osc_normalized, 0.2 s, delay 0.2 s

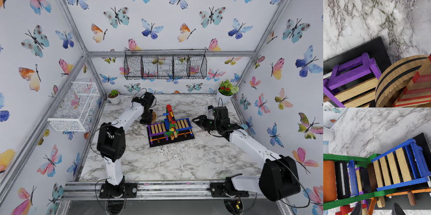R 344 -144 173, 56 58 -59, -6 -68 -73, 32. L 377 151 123, 18 -8 -98, 97 -16 19, 4. Camera -117 68 881, 63 0 -78, -1 -100 0

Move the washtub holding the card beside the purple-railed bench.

[0.000, 0.000, 0.000, 0.000, 0.000, 0.000, 0.33, -0.085, -0.061, 0.004, -0.005, -0.005, -0.077, 1.00]
